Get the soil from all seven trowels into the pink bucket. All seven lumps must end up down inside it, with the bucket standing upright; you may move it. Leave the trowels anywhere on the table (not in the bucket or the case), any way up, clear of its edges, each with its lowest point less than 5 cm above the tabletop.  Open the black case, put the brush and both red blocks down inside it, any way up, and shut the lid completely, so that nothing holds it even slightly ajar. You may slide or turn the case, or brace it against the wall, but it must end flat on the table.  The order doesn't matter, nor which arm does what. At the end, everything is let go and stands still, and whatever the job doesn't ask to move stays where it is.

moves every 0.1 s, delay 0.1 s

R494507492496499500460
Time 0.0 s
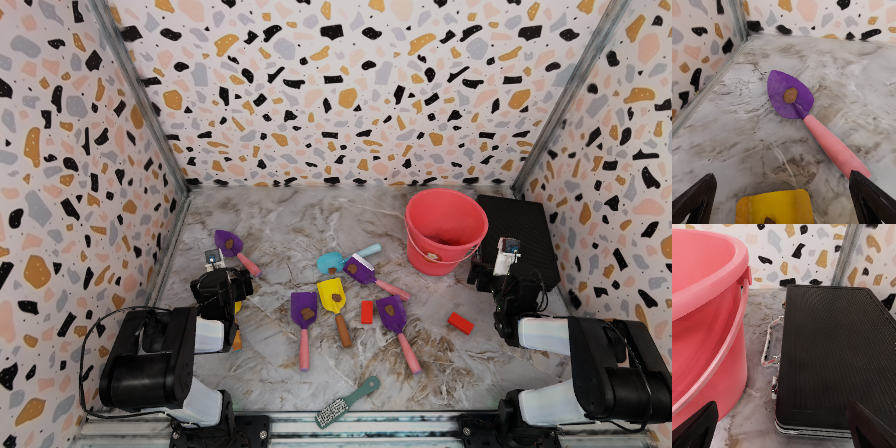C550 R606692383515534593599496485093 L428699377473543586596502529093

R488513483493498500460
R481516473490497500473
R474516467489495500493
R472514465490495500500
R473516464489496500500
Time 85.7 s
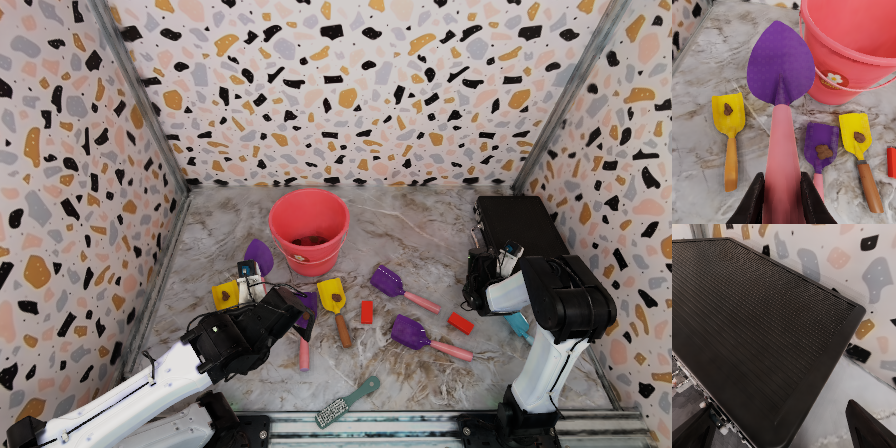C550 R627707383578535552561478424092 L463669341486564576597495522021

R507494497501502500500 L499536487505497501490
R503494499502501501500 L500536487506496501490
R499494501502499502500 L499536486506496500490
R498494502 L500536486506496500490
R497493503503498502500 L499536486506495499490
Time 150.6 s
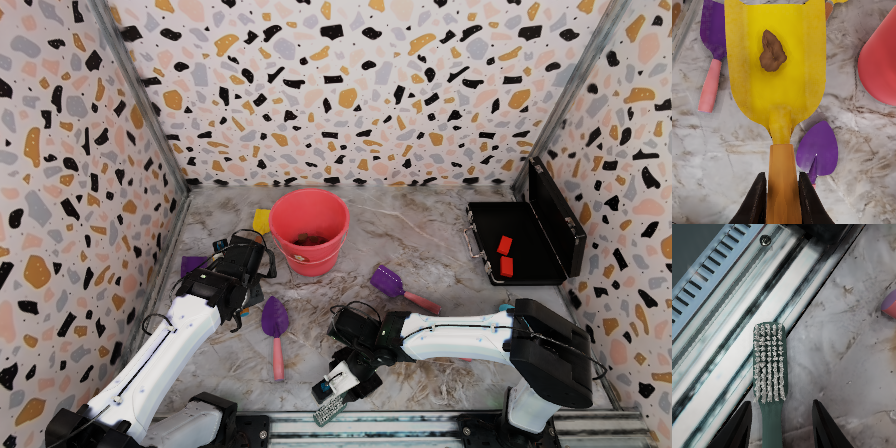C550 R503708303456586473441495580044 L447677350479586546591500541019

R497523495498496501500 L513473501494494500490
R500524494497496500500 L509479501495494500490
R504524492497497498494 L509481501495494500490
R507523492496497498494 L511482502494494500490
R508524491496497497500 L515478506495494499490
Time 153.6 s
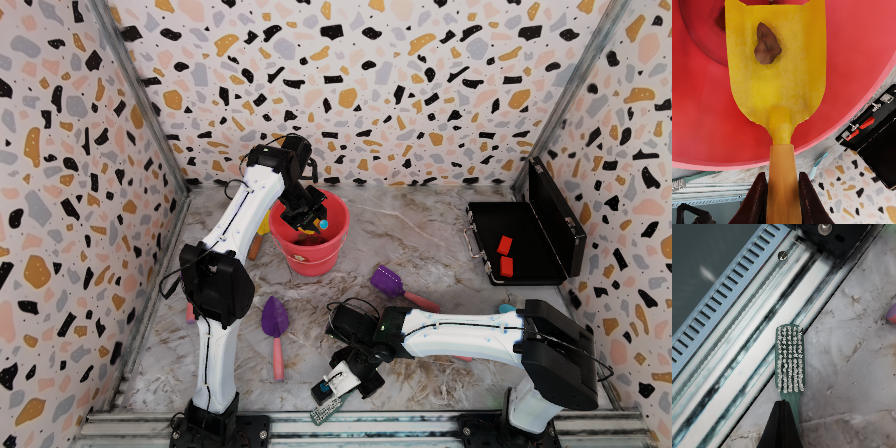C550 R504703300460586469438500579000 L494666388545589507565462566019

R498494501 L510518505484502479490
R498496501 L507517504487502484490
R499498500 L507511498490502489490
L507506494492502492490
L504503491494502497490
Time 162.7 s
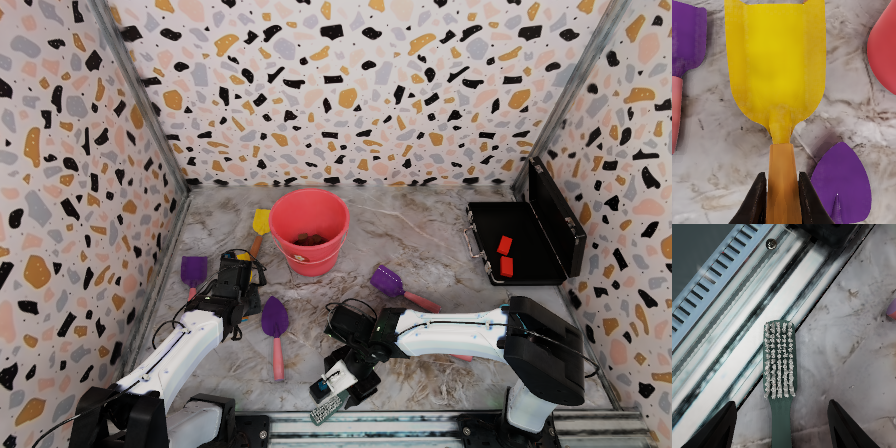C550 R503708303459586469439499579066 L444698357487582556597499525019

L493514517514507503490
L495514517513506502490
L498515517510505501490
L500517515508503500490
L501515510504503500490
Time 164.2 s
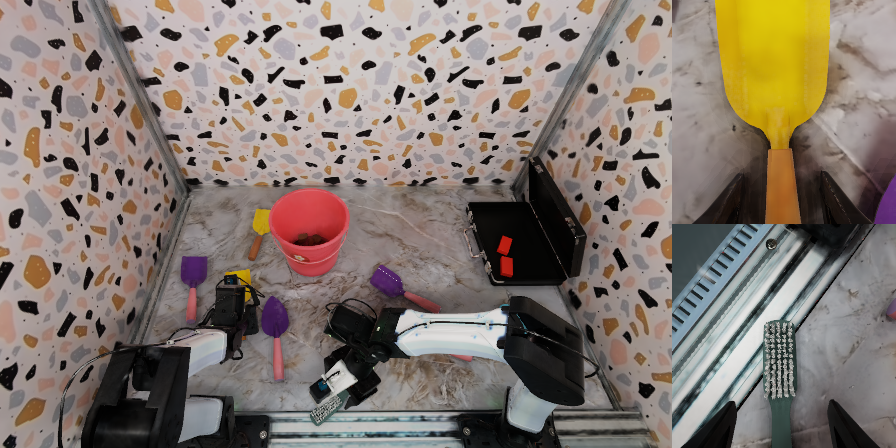C550 R503708303459586469439499579066 L440717356487579559598501519049

L500484501
L499469498500500500500
L499456497499500500500
L499464498
L498477480491500501500
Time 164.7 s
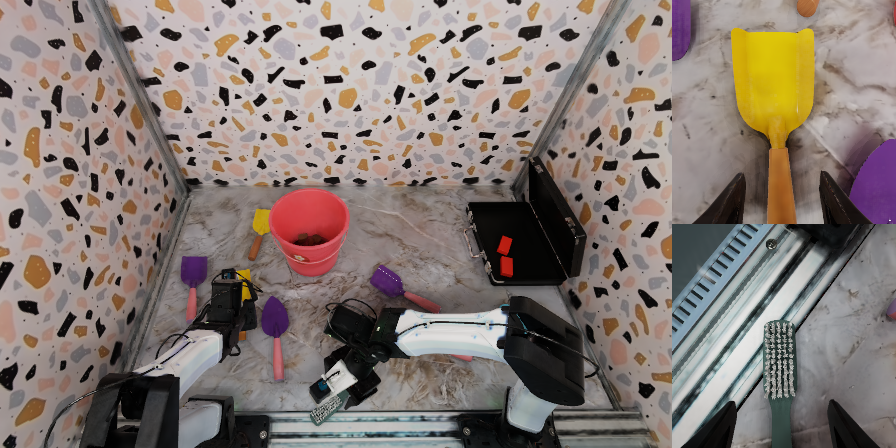C550 R503708303459586469438499579066 L441707357488577562598500519049

L498490462483500501500
L498494466485500501500
L499483474493500501521
L500480478498500500521
L500477482501500500511
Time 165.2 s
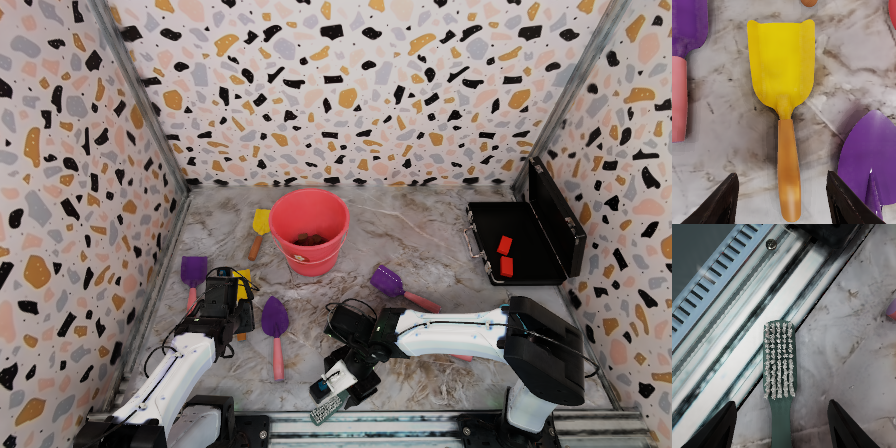C550 R503708303459586469438499579066 L440702349488583555598502518065

L501476486
L501481487501499500500
L501484487
L500485488
L499485490501498500500
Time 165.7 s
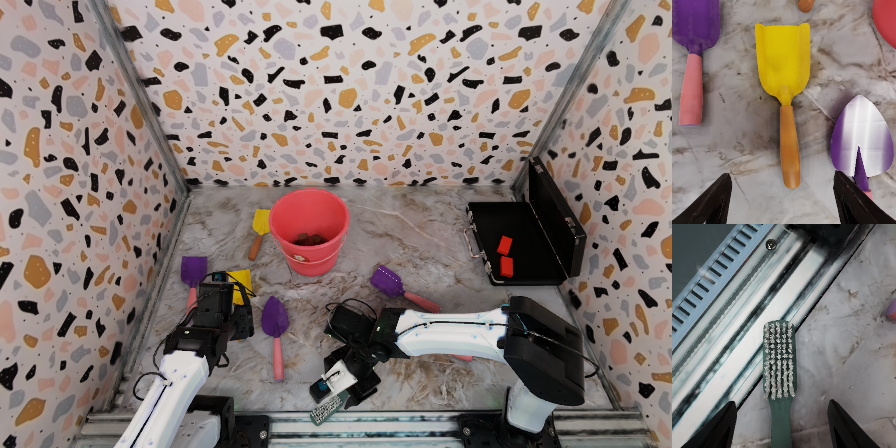C550 R503708303459586469438498579066 L441696344489581557598502518070

L498487493
L499486495502498500500
L499485497503498500500
L499482498504498500500
L499483498504498500500
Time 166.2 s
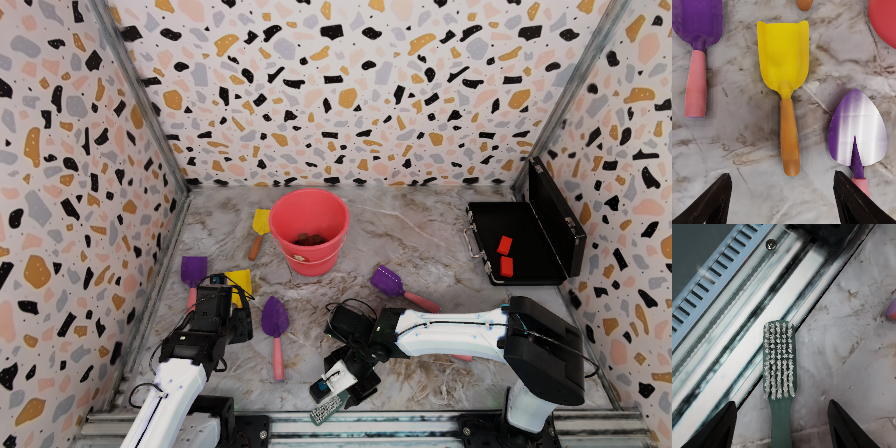C550 R503708303459586469438498579066 L441694341489581557598501518070

L499486499503498501500
L499489499
L498489500
L497489500502498500500
L497489501502498500500
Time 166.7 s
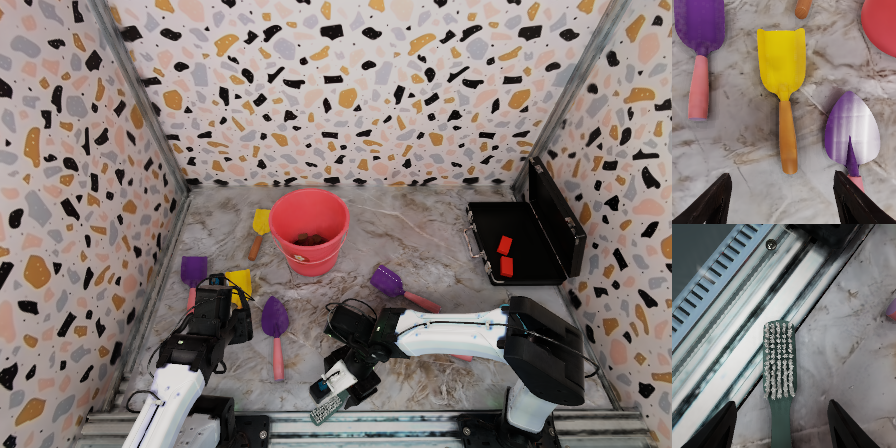C550 R503708303459586469438498579066 L441692341489580559599501517070

L498491501
L498496500
L499499499
hold
hold
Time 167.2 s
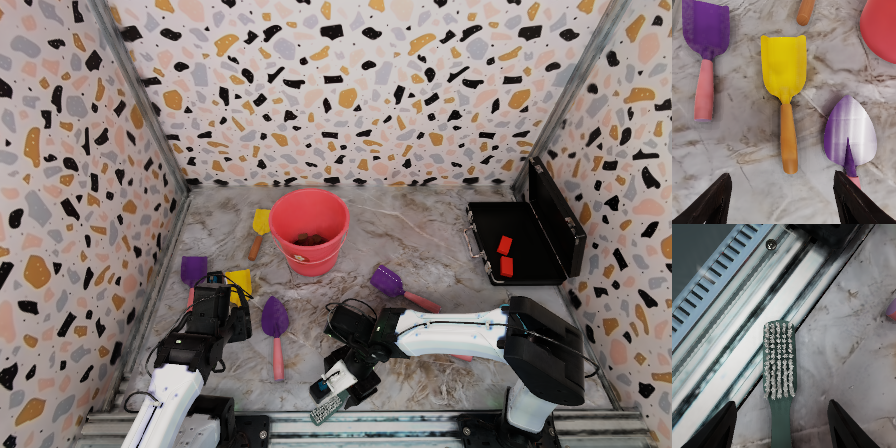C550 R503708303459586469438498579066 L441690341488579560598501518070

hold
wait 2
R500503499
R499506499499500500500
R499508499
R499509500
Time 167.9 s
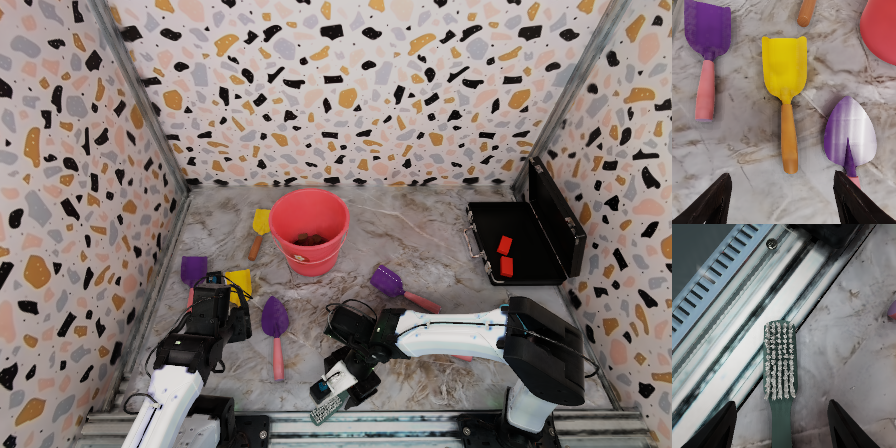C550 R503708302458586470438498579066 L441690341488579560598500519070

R499512499
R499513499
R499514499
R499516499
R500518498498500498500
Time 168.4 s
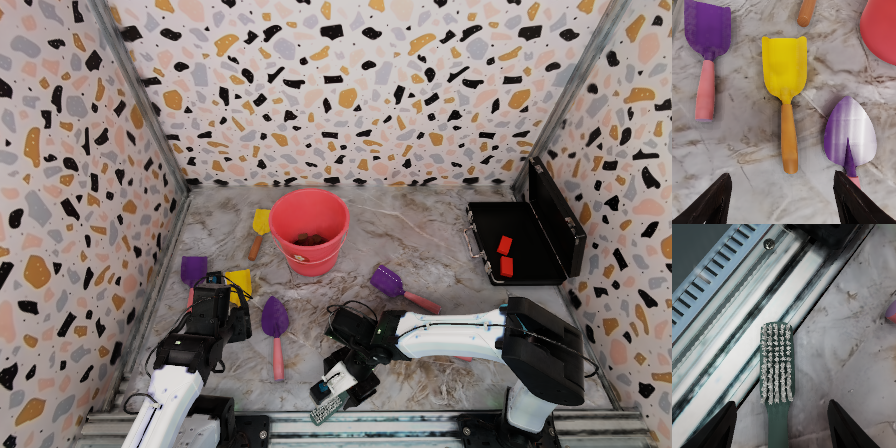C550 R502709303457585470438496579066 L441690341488579560598500519070

R501519498497500497500
R501519498498500497500
R500517498498500498500
R500517498498501498492
R500518498498501498492
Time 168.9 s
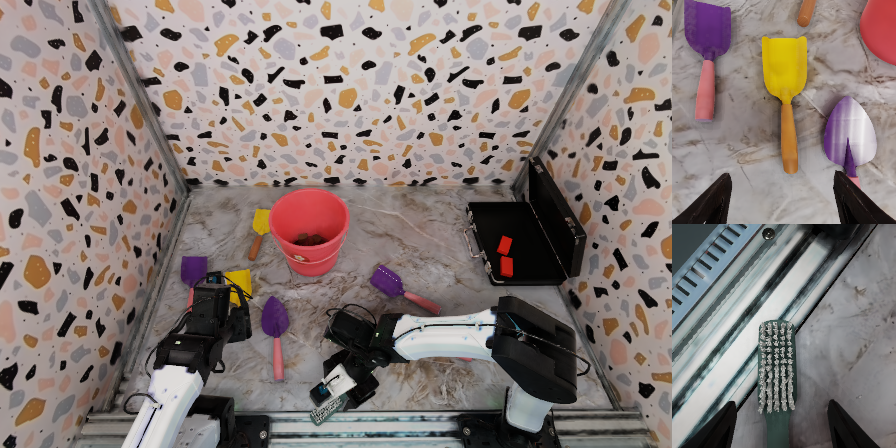C550 R502713302457585470438496578065 L441690341488579560598500519070

R500518499498501498495
R500518499498501497489
R500518499498501497490
R500517498498501497495
R501515498498501497491
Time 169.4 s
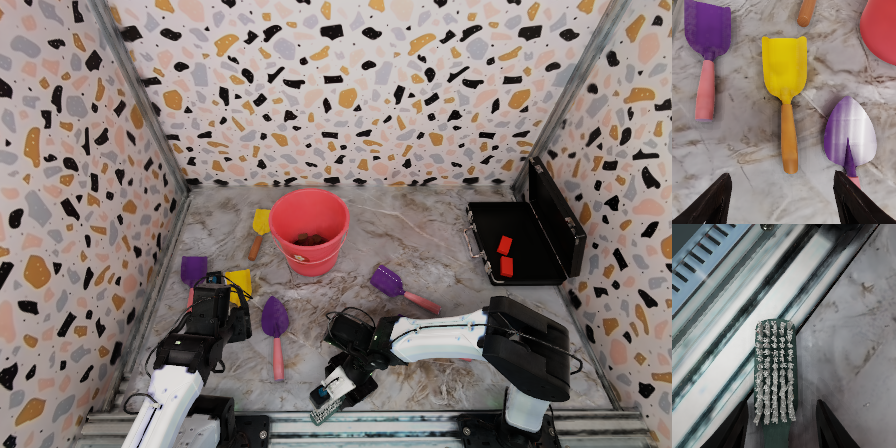C550 R502716302457585470438496578049 L441690341488579560598500519070

R502513499498501497491
R502512499498501497460
R503512499498501497460
R503512499498501497478
R504512499498501496478
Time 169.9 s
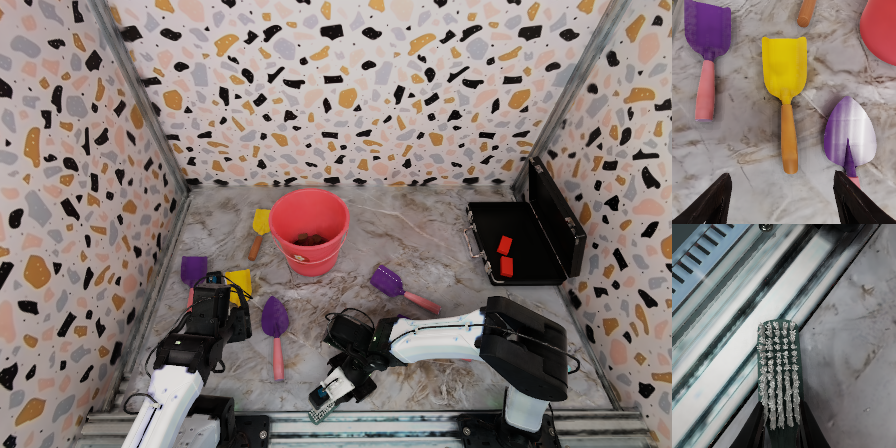C550 R501716302456585470438495578024 L441690341488579560598500519070

R504512499498501496478
R500500500500500500490
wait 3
R500494500
R501486500
R501473500
R500458500
R497450501
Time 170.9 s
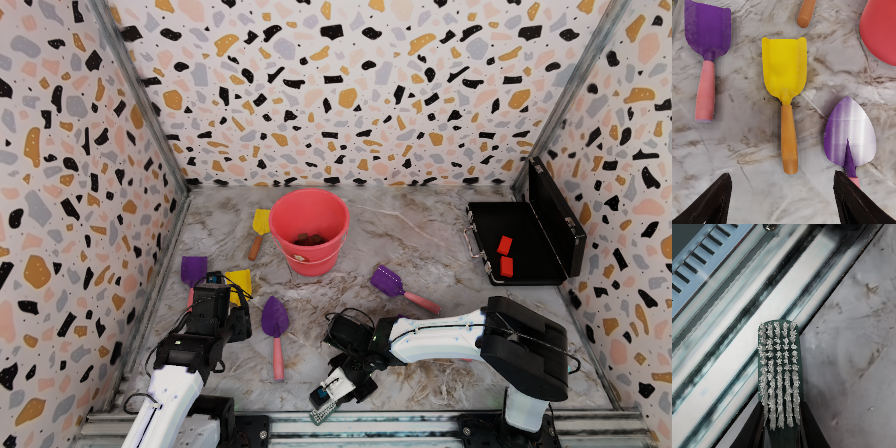C550 R502715302458585469437498578024 L441690341488579561598500519070

R496449502501500503490
R498464501
R502479500
R502487500
R499488501
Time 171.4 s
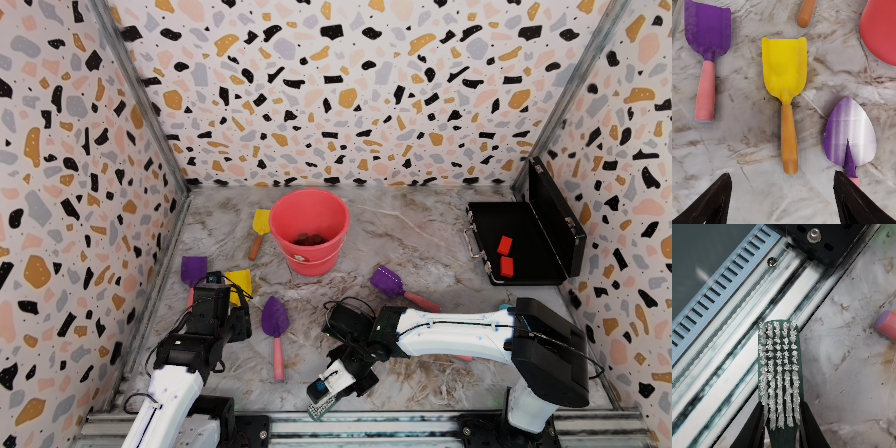C550 R501704302457585469437497578024 L441690341488579560598500519070

R497487502
R496486503501500503490
R495487503501500503490
R495489502501500503490
R498494501
